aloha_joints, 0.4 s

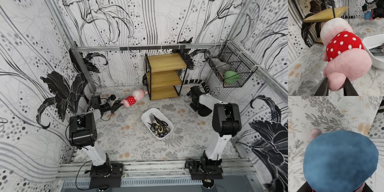R joints 0 109 74 -36 27 -30, 414 -384 82, 30 -46 -84, 34 -77 54, 60. L joints 12 102 53 11 65 43, 414 238 159, 51 -82 -27, -86 -49 -15, 21. Camera -128 55 874, 65 0 -76, -2 -100 -3
[0.204, 1.781, 0.929, 0.186, 1.139, 0.751, 0.24, -0.009, 1.902, 1.296, -0.635, 0.474, -0.526, 0.68]

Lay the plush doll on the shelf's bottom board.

[0.191, 1.698, 1.074, -0.004, 1.094, 0.686, 0.17, 0.074, 1.842, 1.154, -0.387, 0.511, -0.659, 0.60]
